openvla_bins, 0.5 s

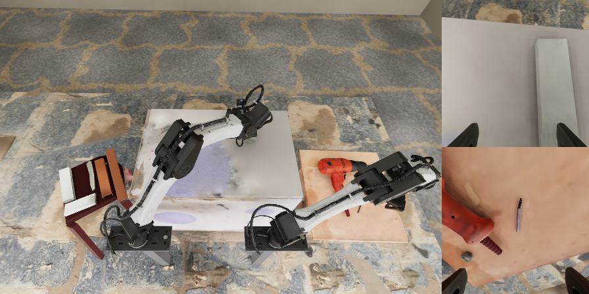R 613 208 956, -8 52 85, 85 49 -21, 93. L 75 -75 998, -7 -10 99, 100 -7 6, 73. Camera 1007, 2 -55 -84

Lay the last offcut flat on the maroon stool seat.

128 128 128 128 128 128 254 147 127 135 131 127 130 199
